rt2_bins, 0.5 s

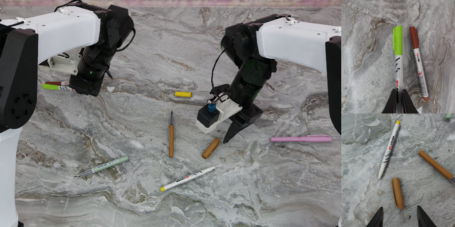R 277 -93 54, -35 37 -86, 73 69 0, 45. L 397 227 48, 11 44 -89, 99 -13 6, 9. Camera -111 0 724, 54 2 -84, 2 -100 -1

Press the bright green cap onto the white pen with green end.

0 128 128 128 128 128 128 131 128 129 112 129 130 132 255
